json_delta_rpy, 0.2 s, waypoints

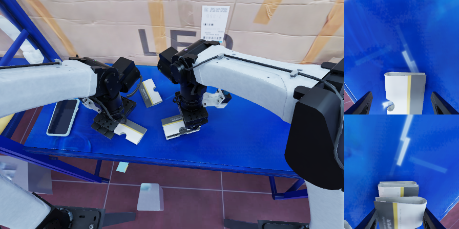R 307 -22 50, -4 -3 -100, -94 -33 4, 61. L 290 213 32, 3 17 -99, 91 -42 -4, 85. Camera 49 2 559, 47 6 -88, 6 -100 -3

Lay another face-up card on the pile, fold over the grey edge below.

{"right": {"position": {"x": 2.6, "y": 0.2, "z": -8.8}, "rotation": {"roll": 0.9, "pitch": -0.1, "yaw": 0.1}, "grip": 0.48}, "left": {"position": {"x": 4.9, "y": -0.8, "z": -18.5}, "rotation": {"roll": 0.0, "pitch": 0.0, "yaw": -0.1}}}
